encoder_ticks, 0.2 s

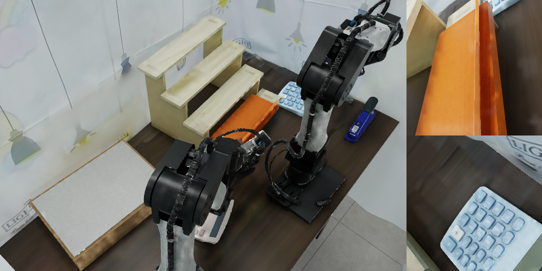R joints -88 79 61 -56 -39 -32, 118 -501 163, 63 -17 -75, -63 -68 -37, 26. L joints -69 100 27 53 1 38, 147 -168 84, 31 -89 -34, -82 -7 -57, 25. Camera -199 353 881, 43 -46 -77, -73 -68 0
1051,2951,2741,1406,1607,1681,26,1260,3189,2358,2654,2064,2475,25

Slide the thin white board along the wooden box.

1051,2951,2741,1406,1607,1681,28,1254,3097,2315,2590,2045,2444,26
